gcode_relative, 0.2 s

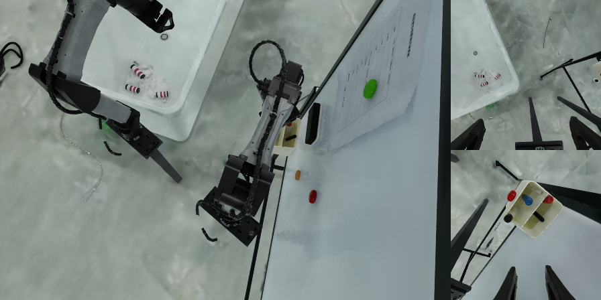R 309 -168 1148, 18 -12 -98, 90 -39 21, 33. L 277 273 1308, 47 0 -88, -2 -100 -1, 93. Camera -48 -246 1976, 21 18 -96, 64 -77 0

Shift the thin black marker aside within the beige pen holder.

T1 G91 G1 X7.0 Y-4.2 Z-17.8 A-2.9 B2.5 C7.4 S31.9
